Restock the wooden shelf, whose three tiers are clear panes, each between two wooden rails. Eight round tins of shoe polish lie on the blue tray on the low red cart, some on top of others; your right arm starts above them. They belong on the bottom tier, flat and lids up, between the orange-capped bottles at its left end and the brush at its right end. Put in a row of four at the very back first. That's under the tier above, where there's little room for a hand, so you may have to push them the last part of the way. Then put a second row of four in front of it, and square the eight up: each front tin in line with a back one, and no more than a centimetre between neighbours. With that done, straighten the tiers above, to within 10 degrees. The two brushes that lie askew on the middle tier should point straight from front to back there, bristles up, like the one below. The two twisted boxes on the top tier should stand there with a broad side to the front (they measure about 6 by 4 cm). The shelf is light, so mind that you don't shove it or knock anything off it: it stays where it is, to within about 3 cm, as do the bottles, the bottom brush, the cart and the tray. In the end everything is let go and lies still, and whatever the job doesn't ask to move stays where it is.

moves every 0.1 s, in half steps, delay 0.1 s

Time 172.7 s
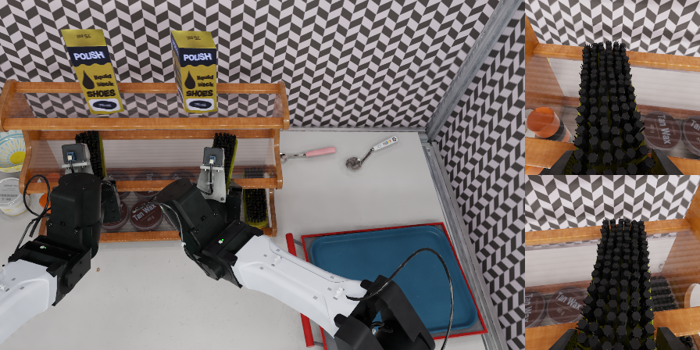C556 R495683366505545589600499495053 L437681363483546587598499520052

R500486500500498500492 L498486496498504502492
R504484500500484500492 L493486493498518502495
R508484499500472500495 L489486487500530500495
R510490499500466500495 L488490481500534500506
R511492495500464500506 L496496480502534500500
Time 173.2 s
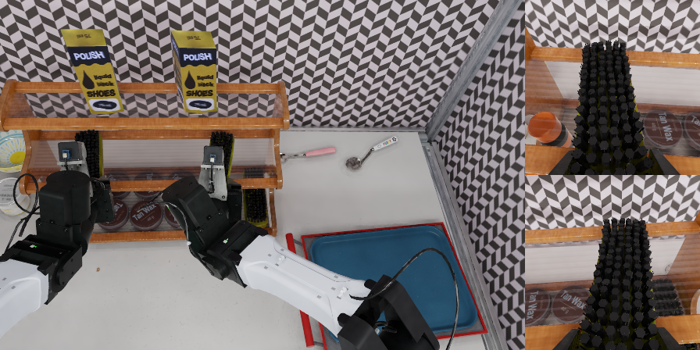C556 R495683366498546589600500502050 L434681363488547588599500513051

R504498496500474500500 L510502485502526500500
R499504492500482500500 L517508488502518500500
R499506490500488500500 L515508486502512500500
R501506490498492500500 L511508487500508500500
R505506487498494498524 L509508487498506500524
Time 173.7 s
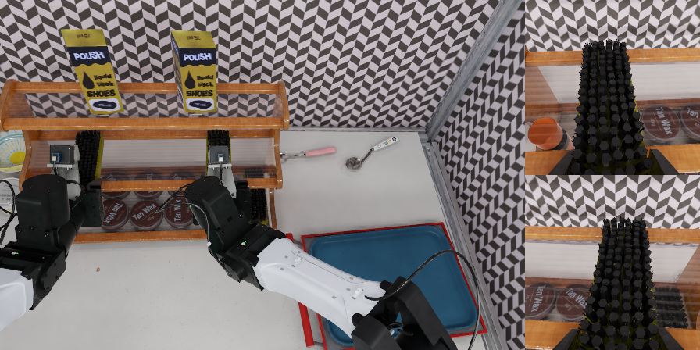C556 R496683367489545589599500513050 L433681363497545589600500503051

R505506487496496498524 L506508485498506500524
R507504489498496498515 L506508485498504500515
R507498491 L504508485
R509496491 L503498490
R507490493 L501490494
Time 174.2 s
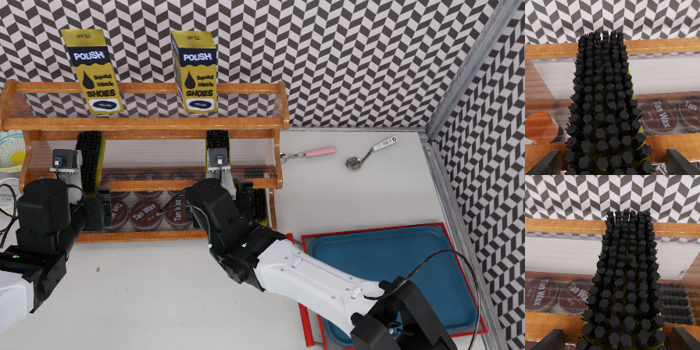C556 R495685367486546588599500516073 L434684362499546589600500501074

R510482479 L502482480
R510472465 L502476462
R511462449 L500470446
R508454443 L499466438
R517460438 L485478435498500500500
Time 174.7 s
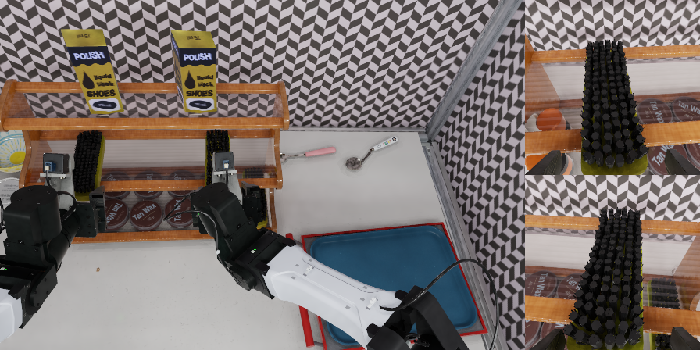C556 R498682362485547587599500517073 L434677356500543590600500500074

R534470440504500502500 L469494433498502500500
R559488453508500501506 L445512440500504502508
R571496466512496503506 L432516449504506502508
R570494480517494504506 L431514457506510501510
R567488491519490508500 L440504462512514501506
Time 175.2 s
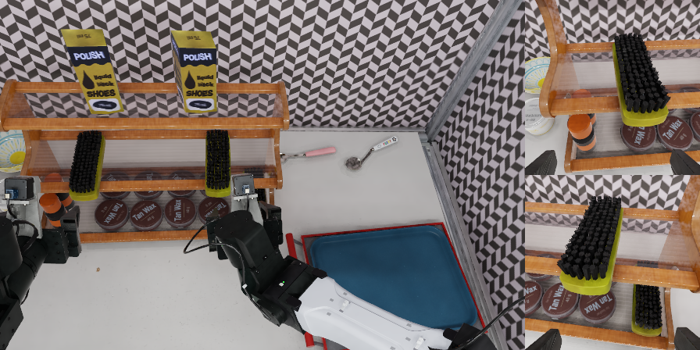C556 R508681350483546587598498519079 L424675343499541591600500501082

R562480493521488510506 L448494467516518500507
R557478490523486510500 L454490469518520500500
R553476490523484510506 L467490477516520500505
R547476491521484510500 L482490484512518501500
R530476495519486510500 L497490492510516501500
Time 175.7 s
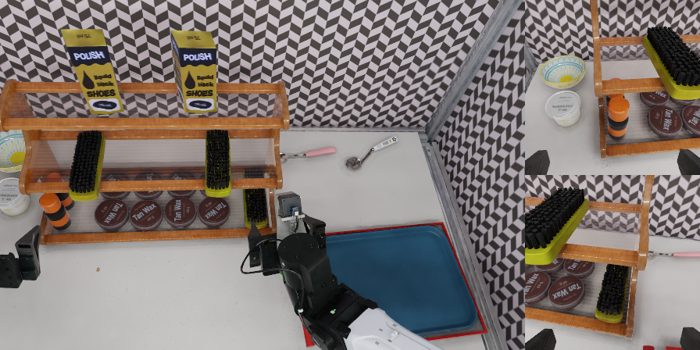C556 R525683347479539590597499523088 L410676335502535594600499498092

R520476496517486508500 L506490499508512499500
R514480496515488508500 L506492501506510499500
R518482496513490507500 L506496503504506500500
R514482498513492507500 L502496504
R508482499511492505500
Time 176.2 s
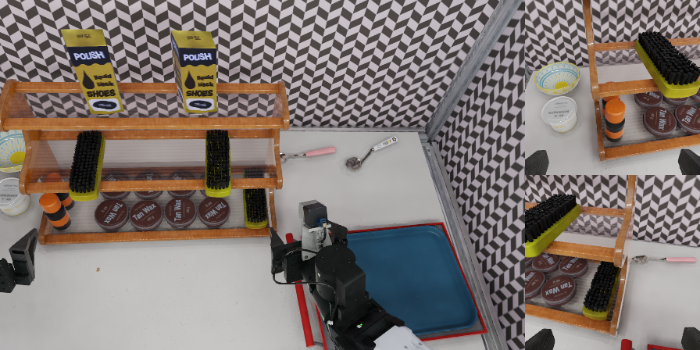C556 R532683345474534591596500528089 L410675334508532595600499492093

R504484500511492505505
R506486499508494503505
R508486499508494503500
R510486499509496505500
R508486499509496505500 L498504502
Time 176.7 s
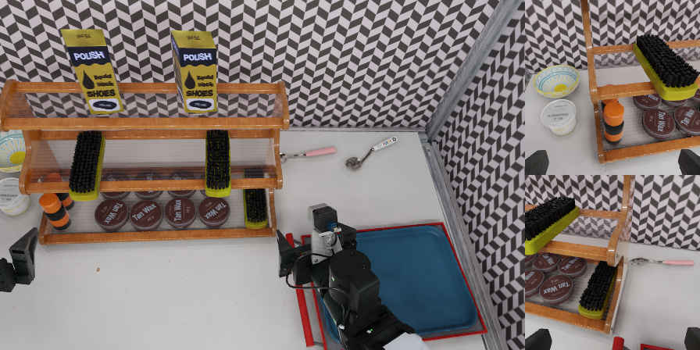C556 R535683344471531591595500530093 L410674334508530595600499491093

R502488500508496503500 L498506500
R496486502506496503500 L498504500
R494486505506498503500
R494486505506498503500
R496486504506498503500
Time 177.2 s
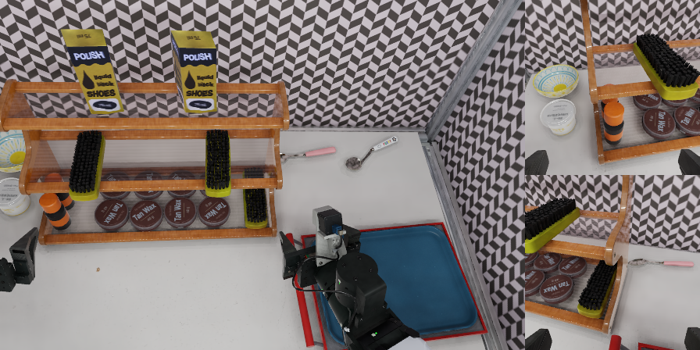C556 R537683344470529591595500532093 L410675334509531595600499491093

R496490504
R498496502
hold
hold
R500506500
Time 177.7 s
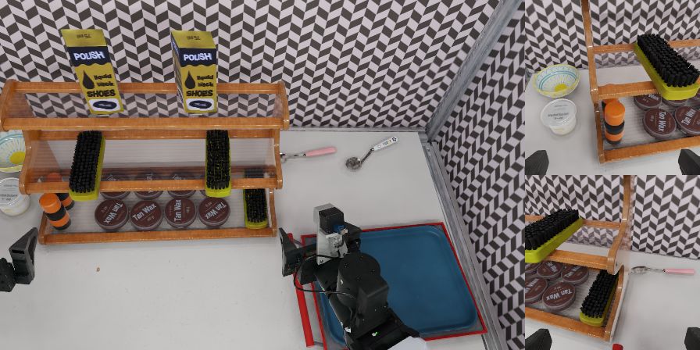C556 R536680344468525591595501533093 L410675334508531595600499491093

R500506500
R500506500
R500506500
R500506500
R500506500
R500506500
R500504500
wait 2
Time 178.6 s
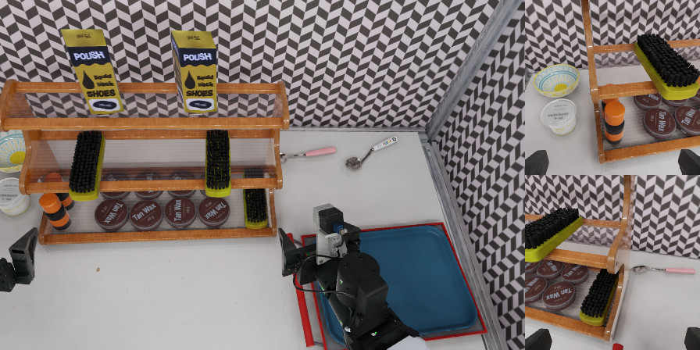C556 R536681344468526591595501533093 L410675334508531595600499491093

hold
hold
hold
hold
hold
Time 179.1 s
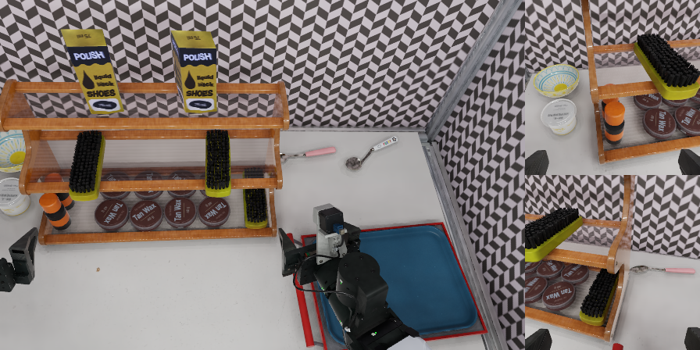C556 R536681344468526591595501533093 L410675334508531595600499491093

hold
hold
hold
hold
hold
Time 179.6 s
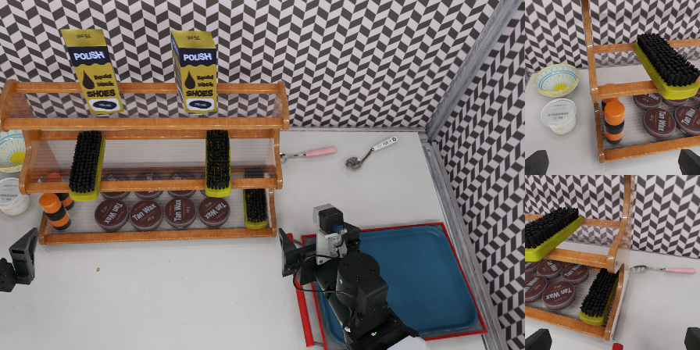C556 R536681344468526591595501533093 L410675334508531595600499491093

done
